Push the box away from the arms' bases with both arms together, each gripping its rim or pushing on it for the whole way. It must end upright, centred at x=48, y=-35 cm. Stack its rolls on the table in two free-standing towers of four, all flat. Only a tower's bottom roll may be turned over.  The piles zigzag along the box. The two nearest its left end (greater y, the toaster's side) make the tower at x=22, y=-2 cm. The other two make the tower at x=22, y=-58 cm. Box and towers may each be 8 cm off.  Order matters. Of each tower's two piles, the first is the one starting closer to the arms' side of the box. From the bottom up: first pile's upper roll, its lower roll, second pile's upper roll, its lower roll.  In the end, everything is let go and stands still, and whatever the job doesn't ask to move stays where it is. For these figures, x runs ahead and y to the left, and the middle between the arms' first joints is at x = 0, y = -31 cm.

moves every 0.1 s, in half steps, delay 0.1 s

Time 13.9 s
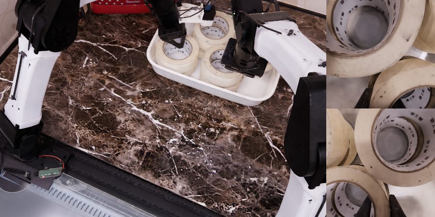C563 R552663363513594532591501460023 L513668388532595499502499400025

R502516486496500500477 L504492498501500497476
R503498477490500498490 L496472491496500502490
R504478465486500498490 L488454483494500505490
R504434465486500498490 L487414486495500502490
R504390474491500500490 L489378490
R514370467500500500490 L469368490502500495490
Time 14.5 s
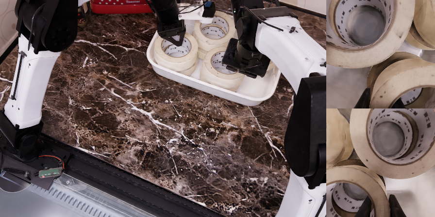C563 R553657361514595527591498460023 L513659388531595499501498400017

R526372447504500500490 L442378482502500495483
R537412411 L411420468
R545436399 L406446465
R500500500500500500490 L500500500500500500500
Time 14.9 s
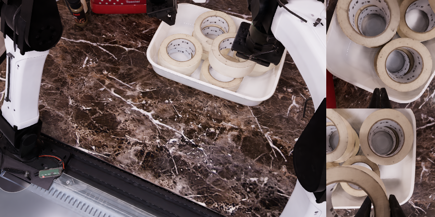C563 R556643356514595529591499458023 L504648388532595501503500400000

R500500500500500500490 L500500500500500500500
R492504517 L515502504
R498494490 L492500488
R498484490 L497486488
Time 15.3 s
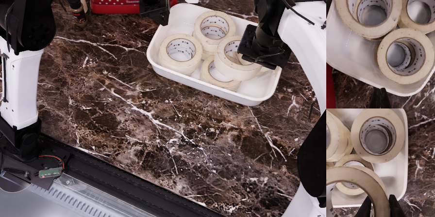C563 R558644355515595528591498458023 L502649388531595500504499400000

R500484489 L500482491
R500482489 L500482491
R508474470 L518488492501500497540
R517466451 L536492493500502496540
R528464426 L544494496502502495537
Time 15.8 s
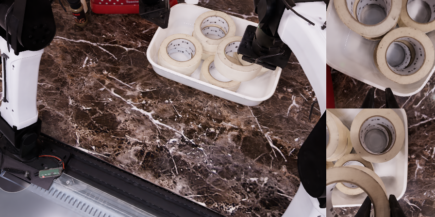C563 R558645353516595527591497458023 L502649389531595500503499400039

R536462414507498501490 L550500495500500496512
R537468407505498502490 L547504492498500496506
R522476436506496504490 L538500496
R517494440506494504490 L536498497
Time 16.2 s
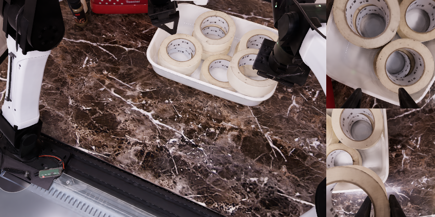C563 R565641341517595527589497455023 L508650388532595500502500400050

R517512435504492505490 L538500496
R524524421502494504490 L544500496500500496500
R518508446506494504490 L534502493
R515512456511494504490 L526502495
